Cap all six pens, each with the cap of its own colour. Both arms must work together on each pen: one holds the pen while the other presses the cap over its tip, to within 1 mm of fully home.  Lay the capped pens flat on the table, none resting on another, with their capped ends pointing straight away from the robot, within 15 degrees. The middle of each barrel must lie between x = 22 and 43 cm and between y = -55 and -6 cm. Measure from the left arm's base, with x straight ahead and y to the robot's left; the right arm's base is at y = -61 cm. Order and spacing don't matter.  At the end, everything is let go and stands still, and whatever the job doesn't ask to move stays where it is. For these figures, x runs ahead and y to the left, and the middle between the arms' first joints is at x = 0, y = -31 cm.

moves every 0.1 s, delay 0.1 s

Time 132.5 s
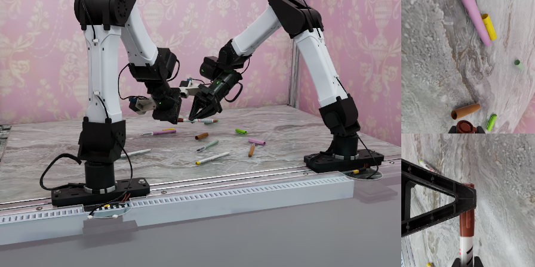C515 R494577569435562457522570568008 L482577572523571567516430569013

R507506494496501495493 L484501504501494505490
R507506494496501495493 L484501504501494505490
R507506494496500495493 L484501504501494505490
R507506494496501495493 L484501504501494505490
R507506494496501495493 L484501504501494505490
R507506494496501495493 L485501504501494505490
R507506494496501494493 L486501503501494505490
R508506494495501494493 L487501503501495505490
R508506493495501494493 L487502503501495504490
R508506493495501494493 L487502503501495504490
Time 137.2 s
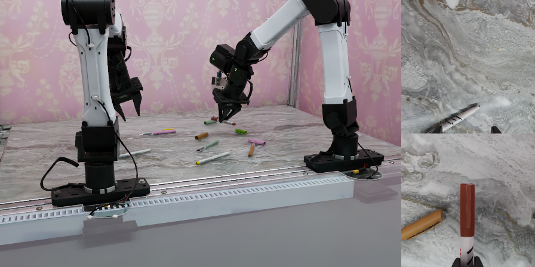C515 R519583586474589538590508543008 L452569551517593534594474524035

R496524533512511497493 L522497484501527495500
R492512529511507501493 L522499483502527494500
R490505525510505503493 L521501482502528494500
R491505521508504502493 L519504478502531495500
R492505519507504502493 L520507476502533495500
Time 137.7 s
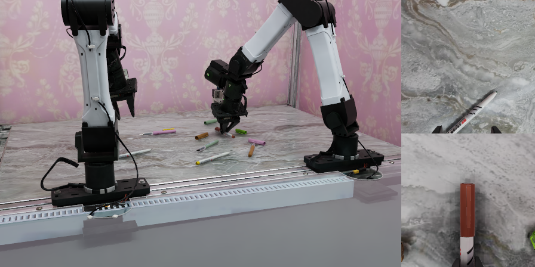C515 R520592591483588544593500536008 L449568548516593533599484497035

R494503516506503501493 L521508476503534495500
R495503515506503501493 L521508477504534494500
R495503515505503501493 L522507478505535493500
R495503515506503501493 L522507479505535493500
R495503515506503501493 L523508479506535492500
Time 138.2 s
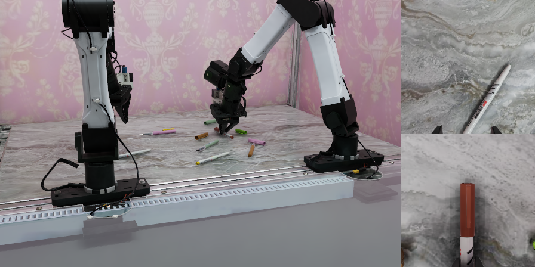C515 R519592592483588545593500536008 L445571542516594532594495466035

R495503515505503501493 L524508479507536491500
R495503515505503501493 L524508480508536490500
R495503515505503501493 L524507482509535489500
R495503515505503501493 L527504487507529487500
R495503515505503501493 L531504491506523486500
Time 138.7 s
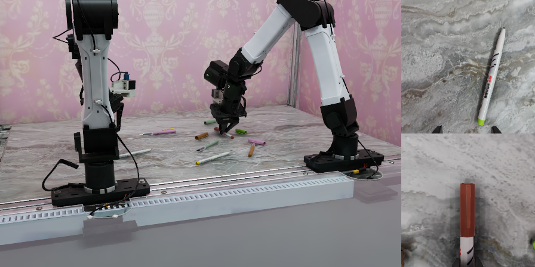C515 R519592592483587545593500536008 L441575536520593531578504438035

R496502513505503500493 L533504495504518485500
R498502508503502500493 L533507495503514484500
R499501504 L532508496503512484500
L531506497502510483500
L531506498501508483500
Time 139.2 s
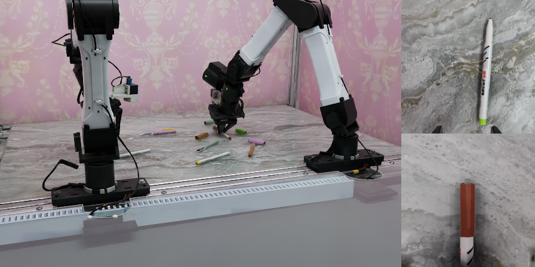C515 R518593595483586549594499534008 L442577535523592531569507428035

L531507499501507483500
L532506498500506483500
L532505497499506483500
L531502497499506483500
L531502496499506483500
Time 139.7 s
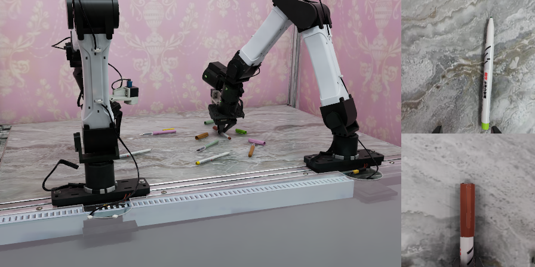C515 R518593596483585549594499534008 L442578535523592532568508427035

L531501496499506483500
L532501496499506483500
L532501496499506483500
L532501496499506483500
L531501496499506483500
L531501496499506483500
L529500496500505484500
L528499496500505484500
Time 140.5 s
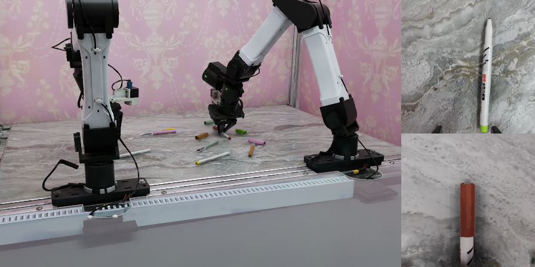C515 R518593596484585550594499533008 L442579535524592531568507427035

L528499496500505485500
L527498498500505485500
L527498497500505485500
L527498497500505485500
L527498498500505485500
L527498497500505485500
L527498497500505485500
L527498497500505485500
L527498497500505485500
L527498498500505485500
L525498497500505486500
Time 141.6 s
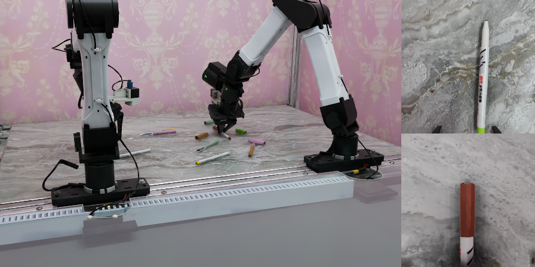C515 R518593596484585550594499533008 L443579535527591531567505426035

L522497498501504488500
L519496498501503489500
L518496498501503490500
L517495499501503490500
L517495499501503490500
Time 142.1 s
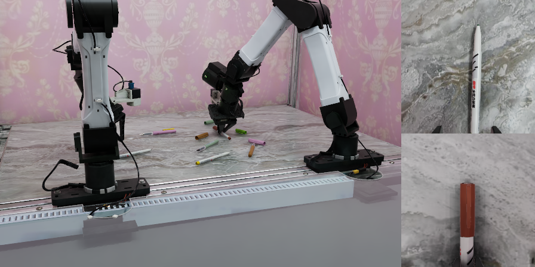C515 R518593596484585550594499533008 L445580535529591530567503425035

R500500500500500500521 L517495499501503490500
R500500500500500500521 L517495499501503490500
R500500500500500500516 L517495499501503490500
L516496499501503491500
L513496500501502492500
L510497500501501494500
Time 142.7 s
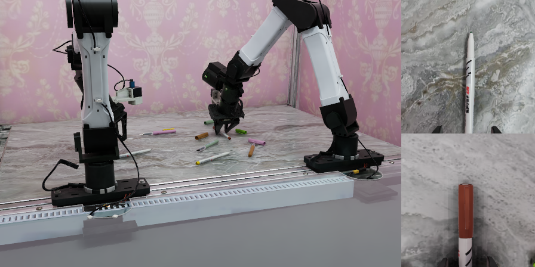C515 R518593596484585550594498533028 L447579534533590529566500425035

R500493497 L507498500501501496500
R501485495 L506498500501501496500
R502471492 L506499500501501496500
R504457489 L505498500501501496500
R502457492 L505499500501501497500
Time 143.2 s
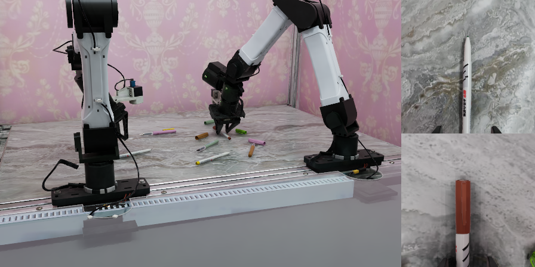C515 R519592595486586548594497533028 L448579534535589529565499424035

R500454495500498503500 L505498500501501497500
R501458496499497502500 L505499500501500497500
R507466498493492498500 L505498500501500497500
R511470501489488497500 L504498500501500497500
R514474504486485495500 L504497501501501497500
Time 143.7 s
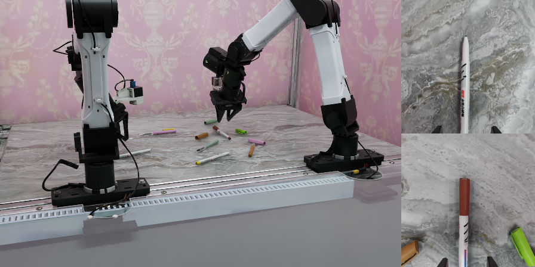C515 R520581594485589544594498535028 L448580534535589529565499424035

R517480502484483493500 L504497501501501497500
R516488498482481491500 L504497501501500497500
R516496495481480489500 L504497502501500497500
R518501493480480488500 L504497502501500497500
R519500492480480488500 L504497502501500497500
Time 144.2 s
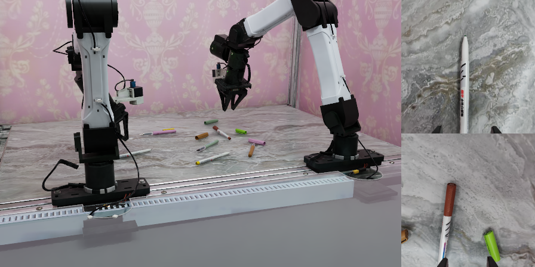C515 R524575600486596525587500549028 L448580534535589529565499424035

R520499492481480488500 L504497502501500497500
R520499492482480488500 L504497502501500497500
R517499489486484490500 L504497502
R514501488489488493500 L503498502
R511502487492491495500 L502499501
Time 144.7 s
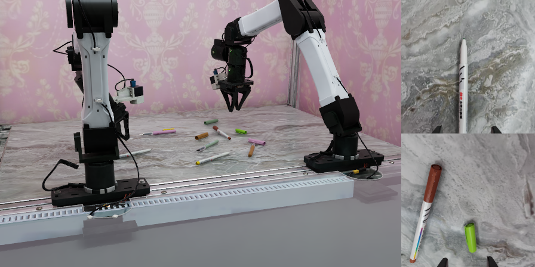C515 R529576603496600506577499564028 L449579534537588529565498424035

R508503490493493496500 L501499501
R506504494495494497500
R505501495496496498500
R504501495497497499500
R504501495498497500500
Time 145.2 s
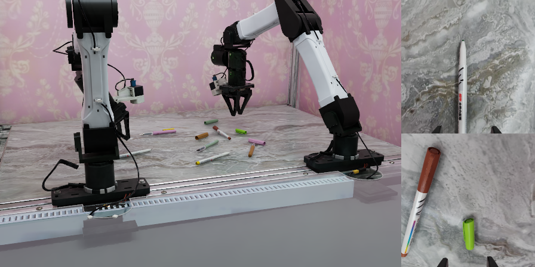C515 R531579601499600501573500568028 L449579534538588529565498424035

R504501495498498500500
R504501495497498499500
R504501494497498499500
R504500493497498499500
R504499494498498499500
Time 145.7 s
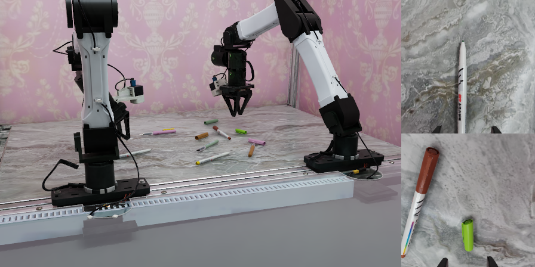C515 R531580602500600501573500568028 L449579534538588529565498424035

R504499494498498500500
R504499494498498500500
R504499493497498499500
R504499493497498499500
R504499493497498499500
R504499494498498499500
R504499494498498500500
R504499494498498500500
R504499493497498499500
R504499493497498499500
R504499493497498499500
R504499493497498499500
R504499493498498499500
R504499494498498500500
R504499494498498500500
R504499493497498499500
R504499492497498499500
R504499492497498499500
R504499493497498499500
R504499493497498499500
R504506494498498499511 L501507503
R504513494498497499511 L503514505
R505522494497497499507 L505523508500501500500
R505526495497496499500 L506528507
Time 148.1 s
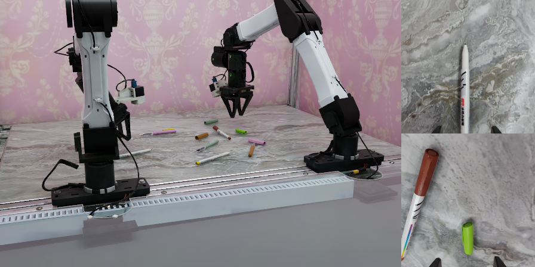C515 R531581602499600501573500569038 L450581535538588530564498423035

R504523496497496499500 L504524507
R504520496498497500500 L503519508
R503516496 L501515507
R503513495 L501514505
R503511495 L500513503
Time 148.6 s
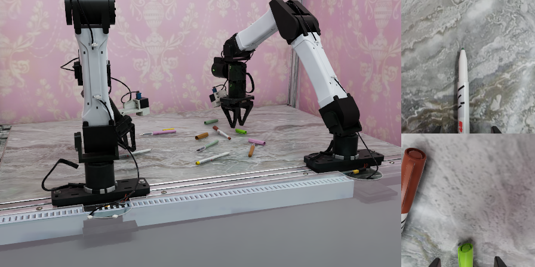C515 R531590602500600500572500570039 L452589537539587529563498422035

R503511494 L500512502
R504511493497498499500 L500512502
R505511492497498499500 L500513501
R505511492497498499500 L499513500
R505509492497498499500 L498511499
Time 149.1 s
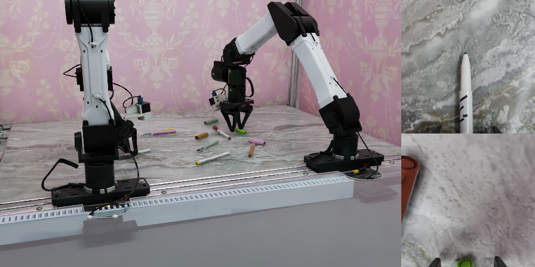C515 R531593602500600501571500570039 L453592539539587530563498423035

R504506493497498499500 L498508499
R504505493497498499500 L498507497
R504505493497498499500 L498507495497499501500
R504505493497498499500 L498507495497499501500
R504505493497498499500 L498507495497499501500
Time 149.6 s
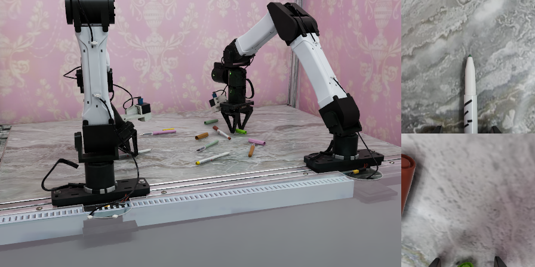C515 R531594602499600501571500570039 L453592540539587531563499423035

R504505493497498499500 L498507495497499501500
R504505493497499499500 L498507495497499501500
R504505493 L498507495497499501500
R504505493 L498507495497499501500
R504505493 L498507494497499501500
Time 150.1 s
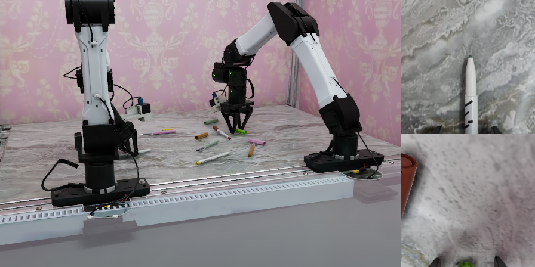C515 R531594602499600501571500571039 L453592540539586532563499423035

R504504493 L498507494497499502500
R504504493498499499461 L498507494497499502464
R504504493498499499461 L498507494497499502464
R505504494498499498482 L499507492496500501485
R506504494498500497488 L499507491495500501492
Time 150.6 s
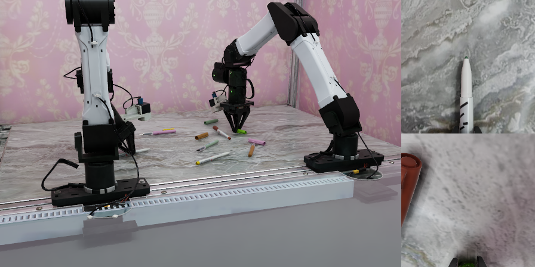C515 R531594602498600500571502571013 L453592541539586533564501423009

R506504494498500497488 L499507491495500501492
R506504494498500498488 L499507491495500501492
R506504494 L499507491495500501492
R506504494 L499507491495500501492
R506497494 L497499489495500501492
R506489494498500497490 L496492488495500501492
R505474494 L492477486496500501492
R505460495 L489462485497500501492
R502452498499502500490 L492453495499499500492
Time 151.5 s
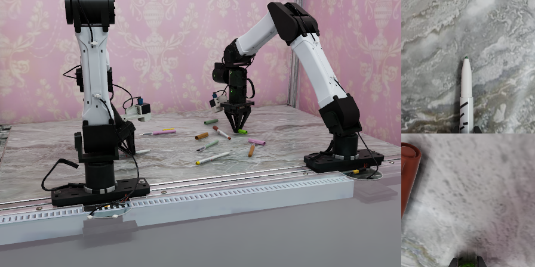C515 R532593601499600498571502571013 L453591537540587528564496423009

R499450501500504502490 L499452503498499499492
R499458498499509504490 L515464510493498495492
R499465497497514507490 L526473514490496492492
R497469497497516508490 L533479518488495490492
R495470499497518510490 L535482521487493488492
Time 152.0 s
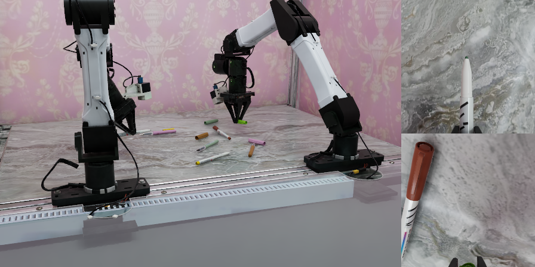C515 R531586601498600493575506566013 L455578541541588525565491424009

R492469500498519511490 L536481524488492487492
R491469500499518511490 L535480525489491486492
R490468501499519512490 L537482525489491486492
R489468501500519512490 L538483526489491485492
R490470501500519512490 L537484525490492486492
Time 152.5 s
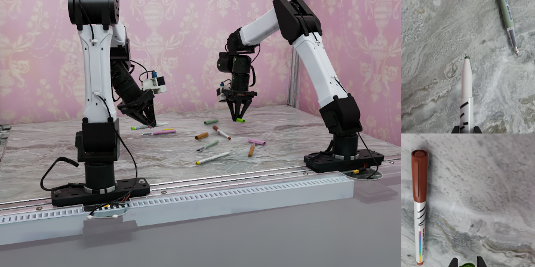C515 R530584600488599488586516548013 L468575550550585514568471432009

R491473500500519512490 L537485526490492485492
R491475500500519513490 L538486527490492484492
R491476500500518513490 L537487527491492485492
R490475502501519513490 L539490528491492484492
R488474503502519514490 L540490530492492484492
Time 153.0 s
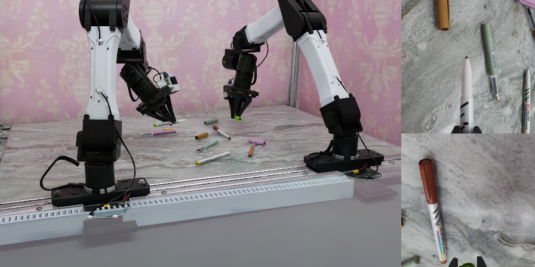C515 R529582599477597488592526528013 L482576560561579507568452445009

R488474504503518513490 L538490531493493484492
R488474505503520515490 L532489528495494486492
R487474506504523517490 L527488523497495487492
R486474506505525518490 L518486517500497490492
R484473508506527519490 L512485512502498493492
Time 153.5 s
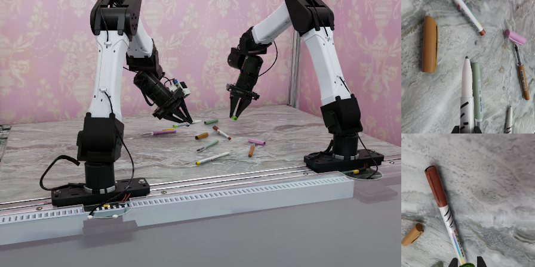C515 R528582597464593494593536506013 L493578567570571504566438457009

R482472512508527520490 L507485509503499495492
R481473513508527520490 L506485508503500495492
R481473515510527520490 L506485507504501496492
R480472516511527520490 L505485507504501496492
R479471516513526520490 L505486507504501496492
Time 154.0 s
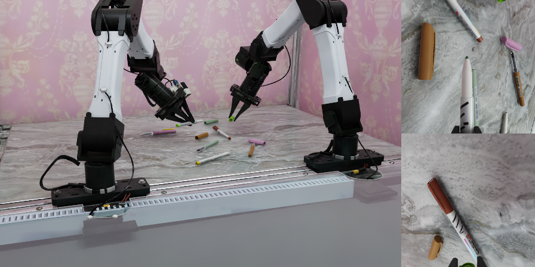C515 R527582596452587509584549477013 L494578568572570504565436460009

R479470517514526520490 L505486507504501496492
R480470520516527519490 L505486507504501496492
R481470521517528519490 L505486507504502497492
R479468516516523516490 L505486507504502497492
R478465512515517514490 L504488506504501497492
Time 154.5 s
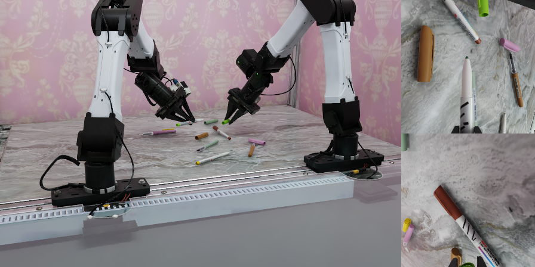C515 R524584594447579530568561459013 L494577569572569505565435459009

R478463511514512512490 L503492502502501498492
R482465509512510511490 L503493501502501498492
R485468508511508509490 L503493501502501498492
R489470509510506508490 L503493501502501498492
R489470508509505507490 L503493501
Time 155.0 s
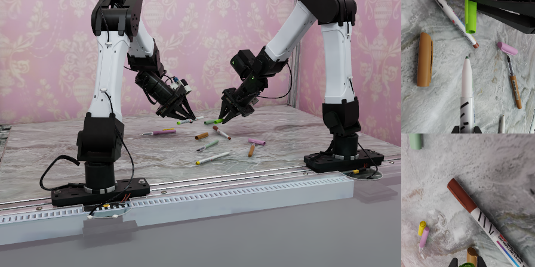C515 R519583593447575540560566456013 L494576570573569506564436458009

R489470506509504507490 L503494501
R488471504509503507490 L502494501
R487471502508502507490 L502495501
R489472505508502507490 L501495501
R491471507508502507490 L501495501
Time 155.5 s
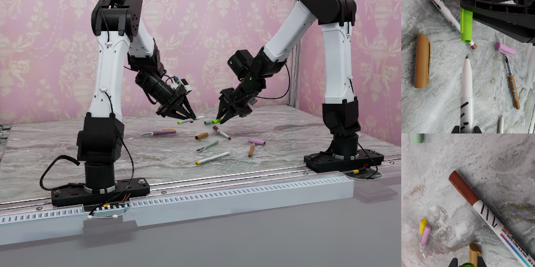C515 R517583591447574541559567455013 L495576570573568506563435458009

R492471509508503507490 L501495501
R492471509509503506490 L501495501
R493471509509502506490 L501495501
R492471509509502507490 L501495501
R492471509508502507490 L501495501
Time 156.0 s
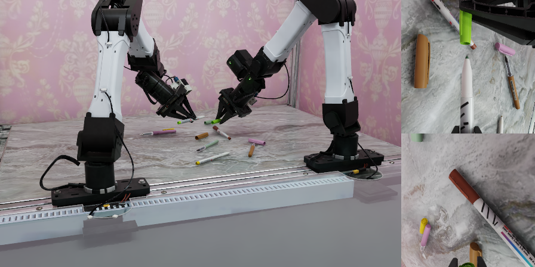C515 R517583591448574542559567455013 L495576570573568506563435458009

R493472509508502507490 L501496501
R493472508508502507490 L500496501
R493472508508502506490 L500496501
R492472509508502506490 L500496501
R492471509508502507490 L500496502
R492471509508501507490 L500496502
R492471509508501507490 L500496501
R492471509508501507490 L500496501
R492471509508501507490 L500496502
R492471508508501507490 L500496501
R493474508507501506490 L500496501
R494483506505501504490 L500496501
R496491504503501502490 L500496502
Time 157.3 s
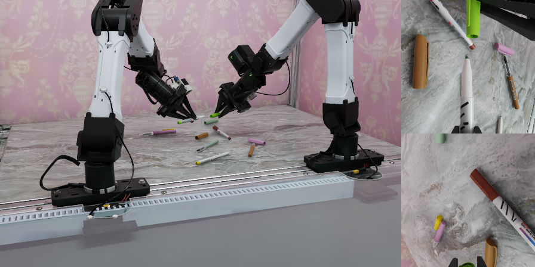C515 R516578592445570545556571458013 L495576570574567505563435458009

R497492504503501502490 L500496502
R497492504503501502490 L500496502
R497492504503501501490 L500497501
R497493503503501501490 L500496502
R497493503503501501490 L500497501
R496493503502501501490 L500497501
R497493503 L500497501
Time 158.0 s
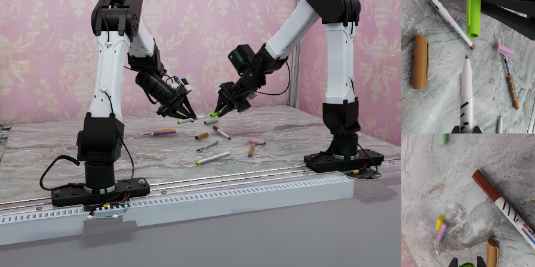C515 R516578593445570546556572458013 L495576570574567505563435458009

R494493501502500502490 L501497500
R492493499502500502490 L501496500500500499492
R491493498502500503490 L502497500
R490493498502499503490 L502497499499500498492
R491494498502500503490 L502497499
R493494499 L502497499
R494495500 L501498499
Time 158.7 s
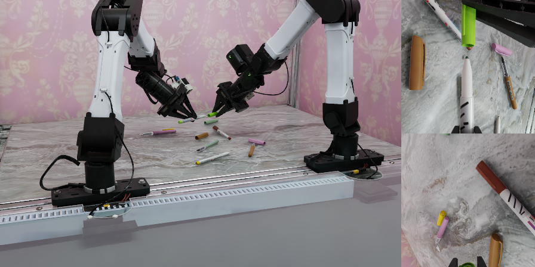C515 R514577591443569545555572459013 L496575570575566505562434458009

R497496501 L500498500
R497496502
R497496502
R498496502
R498496502
R498496502
R498496502
R498496502
R498497501
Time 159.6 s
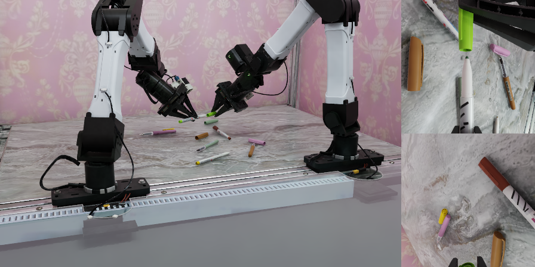C515 R513577591443568545555573459013 L496575570575566505561433458009

R498497501
R499498501
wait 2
R499499500502498499490 L500499500499499499492
R499499500504496497490 L500499500498498499492
R499499499504496497490
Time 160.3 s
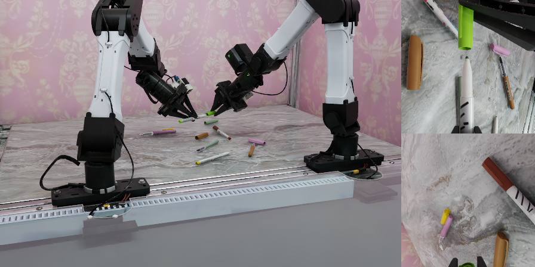C515 R513576591442568546555574460013 L496575569575566505561433459009

R498499498503496498490
R496499496502497499490
R495499494502498499490
R493499492
R491499489500499500490
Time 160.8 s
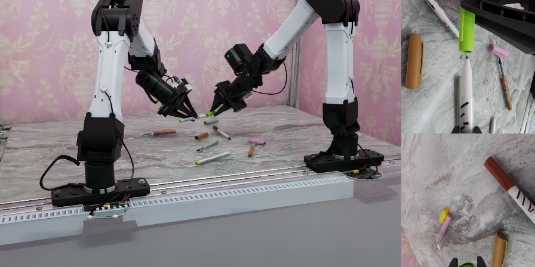C515 R512576590443568546557574463013 L496575569575566504562432462009

R491500488498501501490 L500500500502501500492
R491500486497502502490 L501500501503502500492
R489500483496501503490 L501500501503502500492
R486500480496500503490 L502500501504502500492
R481499475495495504490 L504497507507503499492
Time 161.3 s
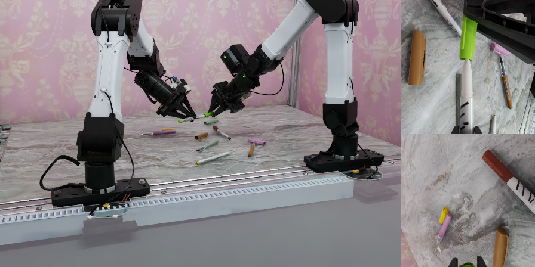C515 R511577589446568550555573460013 L495575569575566504562432462009

R477498469494490505490 L506493512510503498492
R471497461491484507490 L510487520515503497492
R465497453489480508490 L513481527520503495492
R461496445488476510490 L516476533523503494492
R460495441487474510490 L517471538525502493492
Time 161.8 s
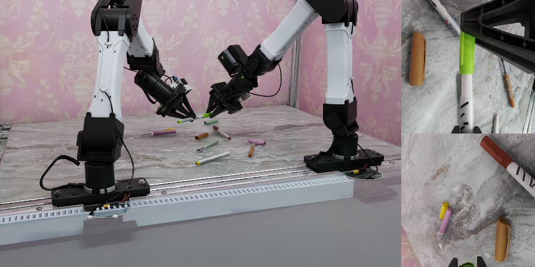C515 R508576585444567548554574459013 L495575570575566505562433459009

R471498451488477507490 L515473534523503494492
R471498452488478507490 L515473534523503494492
R471498452488478507490 L515473534523503494492
R471497452489478507490 L515473533523502494492
R471498452488478507490 L515473534523502494492
R471498452488478507490 L515473534523502494492
R479499466492484505490 L511481524517502496492
R485499476494488503490 L508488517512501497492
R489500482495491502490 L507491513509501498492
R493500488497494501490 L505495508506501499492
R497500493498496500490 L503497504503501499492
R500500497499498499490 L502500500501500500492
R502500500500500499490 L501502498499500500492
R504500503500501498490 L500503496498500501492
R503500502 L500503495
R505500504501502498490 L500504493497500501492
R507500507501503498490 L499505492495500501492
R509500509502504497490 L498506490494500502492
R510500510502505497490 L498508488493500502492
R510500511502505497490 L497508487493500502492
R510500510502505497490 L498507488493500502492
R510500510503505497490 L498507488493500502492
R510500510503505497490 L498507489494500502492
R510500510502505497490 L498507489494500502492
R510500510502505497490 L498507489494500502492
R510500510503505497490 L498508488493500502492
R510500510503505497490 L498507489494500502492
R510500510502505497490 L498507489494500502492
R510500510502505497490 L498507489494500502492
R510500511503505497490 L498507489494500502492
R510500510503505497490 L498507489494500502492
R510500511503505497490 L498507489494500502492
R510500511503505497490 L498507489494500502492
R510500511503505497490 L498507490495500502492
R510499512503505497490 L498506491495500502492
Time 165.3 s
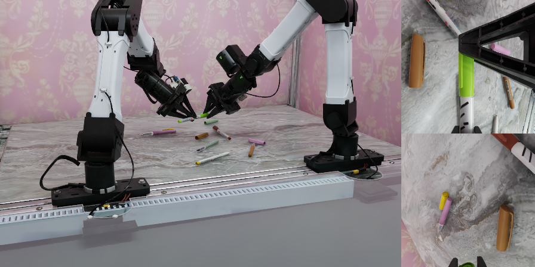C515 R507577583443567547554574459013 L495575569575566505562433460009

R510499512503505497490 L498506492495500502492
R510499513504505497490 L498506492495500502492
R510498513504505497490 L498506493496500502492
R510498514504505497490 L498506493496500501492
R510498514504505497490 L498506493496500501492
R510498514504505497490 L498506493496500502492
R510498514504505497490 L498506493496500502492
R510498514504505497490 L498506493496500502492
R510498513504505497490 L498506493496500501492
R510498513504505497490 L498506493496500502492
R510499513504504497524 L498506493496500501492
R509498513504504497524 L498506493496500501492
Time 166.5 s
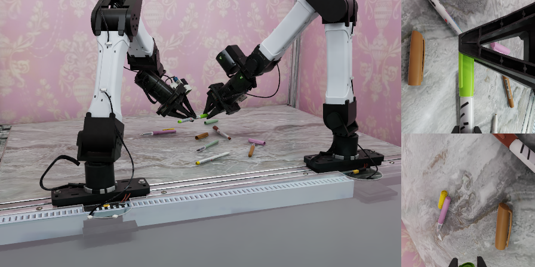C515 R507577583443568546554573459015 L495575569575566504562432460009

R509498512503504497519 L498505494496500501492
R498498498 L500501505503500501492
R491499490498496501500 L501498512507500500492
R489499488498495502500 L501498515508500500492
R498492488497495502500 L501498515509500500492
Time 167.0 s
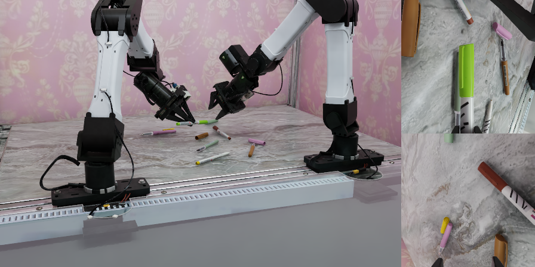C515 R512577590451567555553573458035 L494577563574567496563429469009

R507486487497494502500 L502498516509500500492
R518480484496493500500 L502498516509500500492
R526481479494493497500 L502497516509500500492
R525492469491491489500 L498496515510498501492
R522503460488489483500 L494495515511496502492
